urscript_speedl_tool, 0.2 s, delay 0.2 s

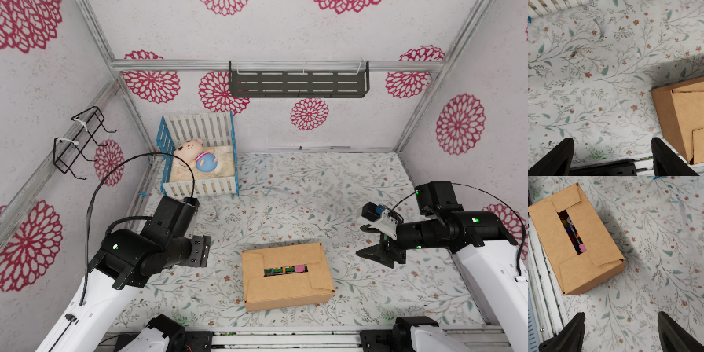R 245 575 261, -64 73 24, 38 2 93, 69. L -185 576 248, 6 89 45, 99 1 -15, 70. Camera 803, -1 77 64, 100 1 0

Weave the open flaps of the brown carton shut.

halt
